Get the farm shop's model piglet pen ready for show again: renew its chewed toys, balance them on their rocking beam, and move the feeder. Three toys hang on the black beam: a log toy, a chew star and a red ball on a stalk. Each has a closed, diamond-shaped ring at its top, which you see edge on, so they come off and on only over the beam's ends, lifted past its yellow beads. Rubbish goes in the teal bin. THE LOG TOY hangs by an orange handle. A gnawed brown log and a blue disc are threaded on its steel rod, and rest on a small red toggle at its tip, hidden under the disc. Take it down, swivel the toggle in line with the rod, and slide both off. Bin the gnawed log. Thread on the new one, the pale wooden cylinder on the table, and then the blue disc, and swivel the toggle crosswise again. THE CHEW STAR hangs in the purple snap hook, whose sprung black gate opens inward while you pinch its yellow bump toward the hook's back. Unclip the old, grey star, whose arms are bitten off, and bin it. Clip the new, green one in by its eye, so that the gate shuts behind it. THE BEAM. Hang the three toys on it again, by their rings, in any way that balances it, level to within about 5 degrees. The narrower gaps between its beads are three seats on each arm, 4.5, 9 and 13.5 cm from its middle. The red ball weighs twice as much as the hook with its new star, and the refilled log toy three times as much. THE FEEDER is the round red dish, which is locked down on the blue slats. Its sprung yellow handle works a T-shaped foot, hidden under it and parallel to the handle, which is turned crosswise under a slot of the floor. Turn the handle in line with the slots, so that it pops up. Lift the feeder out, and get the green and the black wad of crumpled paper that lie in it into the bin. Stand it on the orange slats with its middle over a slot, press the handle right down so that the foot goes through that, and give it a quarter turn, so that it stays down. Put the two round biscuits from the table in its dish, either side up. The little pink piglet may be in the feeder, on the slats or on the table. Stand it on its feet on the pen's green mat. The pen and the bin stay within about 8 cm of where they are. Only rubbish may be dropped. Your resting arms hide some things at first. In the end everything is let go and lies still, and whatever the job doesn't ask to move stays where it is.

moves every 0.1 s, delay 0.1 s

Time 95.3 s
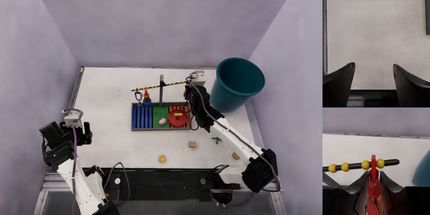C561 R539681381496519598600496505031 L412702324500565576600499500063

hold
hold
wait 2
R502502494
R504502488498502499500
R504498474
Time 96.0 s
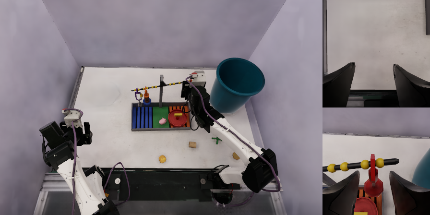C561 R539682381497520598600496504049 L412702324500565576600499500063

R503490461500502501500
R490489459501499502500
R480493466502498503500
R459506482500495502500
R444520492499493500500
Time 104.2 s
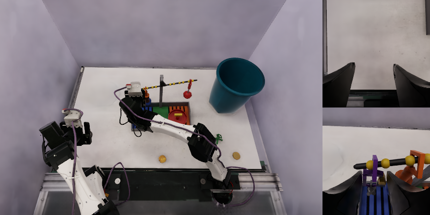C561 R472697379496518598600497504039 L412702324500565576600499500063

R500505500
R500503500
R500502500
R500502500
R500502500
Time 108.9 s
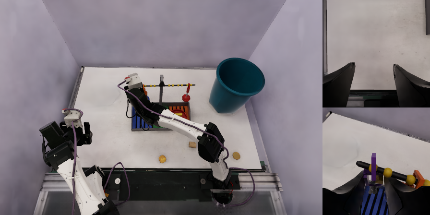C561 R468688379467523592594494535029 L412702324500565576600499500063

R501485499502500503490
R500495500
R498504502
R498508501
R499508501
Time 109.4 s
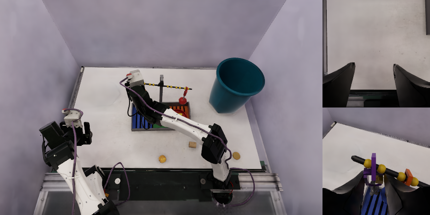C561 R468680379466519592594497535029 L412702324500565576600499500063

R498508501
R499508502
R499508501
R499508501
R498508501
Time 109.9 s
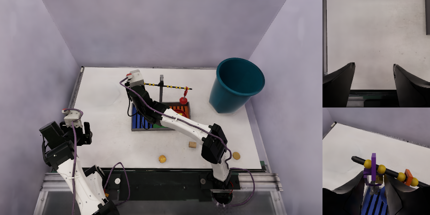C561 R468680379466519592594497535029 L412702324500565576600499500063

R499509501
R499509501
R499509501
R499509501
R500509501
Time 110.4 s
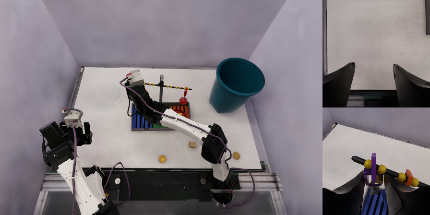C561 R468680379466518592594498535029 L412702324500565576600499500063

R500507500
R500504500
hold
hold
hold
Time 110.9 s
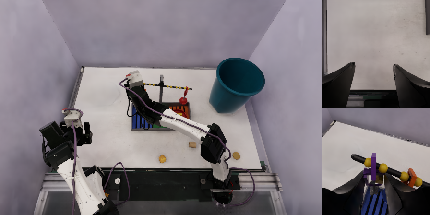C561 R468682379466519592594497535029 L412702324500565576600499500063

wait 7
R500498499
R501496499
R500495499
R501495499
R500495499
R499495500
R497494499
R494493499
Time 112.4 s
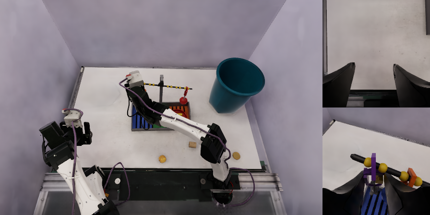C561 R468683379467520592594496535029 L412702324500565576600499500063

R492492499
R490490498
R489490497
R488490497
R490490497
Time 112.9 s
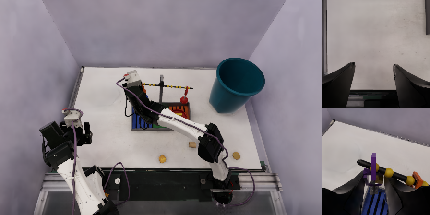C561 R466683379467520592594496534029 L412702324500565576600499500063

R490490498
R493490498
R494490498
R495491498
R496492498
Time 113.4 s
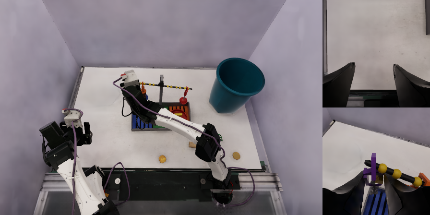C561 R464682379468520593594495533029 L412702324500565576600499500063

R496492498
R496492498
R496494499
R497497499
hold
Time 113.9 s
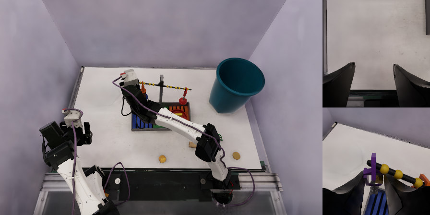C561 R463680379467519593594496534029 L412702324500565576600499500063

hold
hold
hold
hold
hold
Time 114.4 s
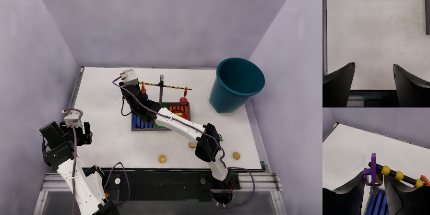C561 R463680379467519592594496535029 L412702324500565576600499500063

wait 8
R497500499
R494500499499501499490
R490498498
R488495498
R485492498
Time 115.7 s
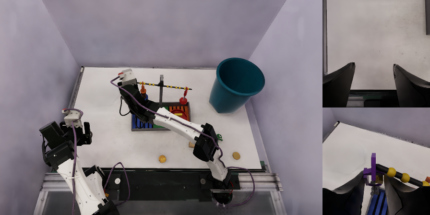C561 R461680379466520592594496535029 L412702324500565576600499500063

R482488499501503500490
R495482495503507503490
R511481488504510504490
R533480482504513504490
R546470479505515507490
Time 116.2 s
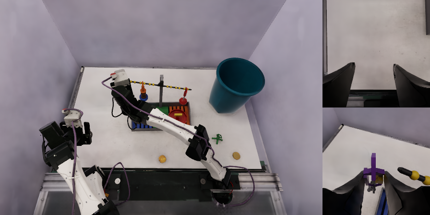C561 R455680377468520593594496533029 L412702324500565576600499500063

R556450478508516511490
R560435479511517516490
R562435480511518516490
R561445482510518515490
R560456484509518513490
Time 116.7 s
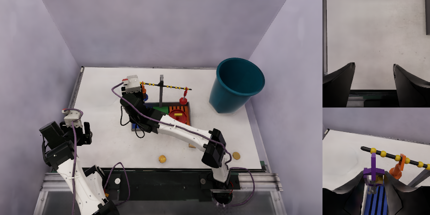C561 R469673369480515597598497520029 L412702324500565576600499500063

R559465484508518511490
R560467485508518510490
R560466485508518510490
R562465486508518510490
R563465488508518510490
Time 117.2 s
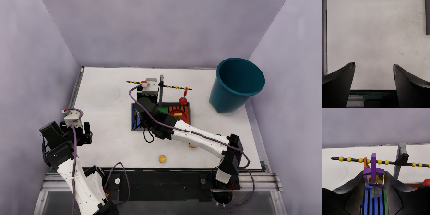C561 R488663364497506600600506503029 L412702324500565576600499500063

R564467489508518509490
R565470491508518507490
R565473493507518506490
R566474495507518506490
R567475498506518506490
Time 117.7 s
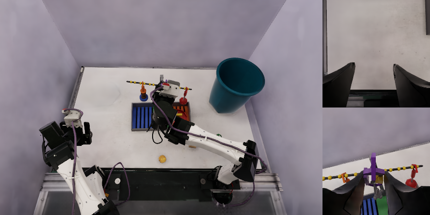C561 R508652359516496599597519485029 L412702324500565576600499500063

R566477498506517505490
R564478500506516505490
R563480501506516504490
R561482503506515504490
R560484505506515503490
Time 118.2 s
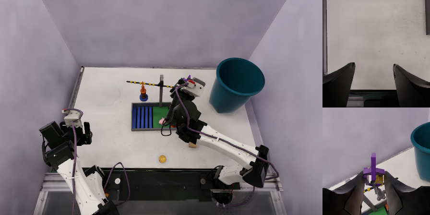C561 R530644360537491592590530467029 L412702324500565576600499500063

R559486506505514503490
R558486507505514503490
R556487509505513502490
R554489511505513502490
R552490514505512501490
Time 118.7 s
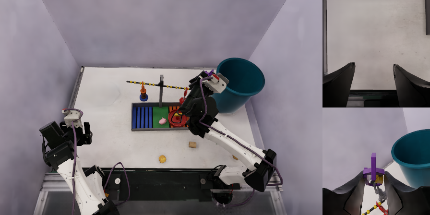C561 R552639364556488582578540453029 L412702324500565576600499500063

R549490516505511501490
R548487518506510502490
R547485520507509502490
R545483522507508502490
R543486525507508501490
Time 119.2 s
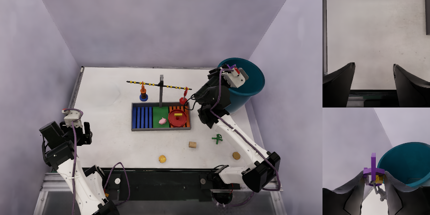C561 R571636369571487569566547441029 L412702324500565576600499500063

R540490529505508500490
R539493532504508500490
R539492533504507501490
R540491533505507501490
R538492532509505503490
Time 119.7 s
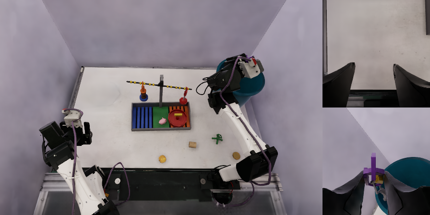C561 R592632379583485553551557436029 L412702324500565576600499500063

R536494532513504505490
R527498523523499511490
R520500513533495516490
R513503500543490521490
R510508493549488523490
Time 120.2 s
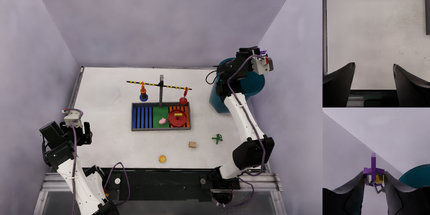C561 R605631387589484543539577449029 L412702324500565576600499500063

R509510489553487525490
R509504486558487527490
R507503487560487527490
R507506489559487527490
R505509493554488525490
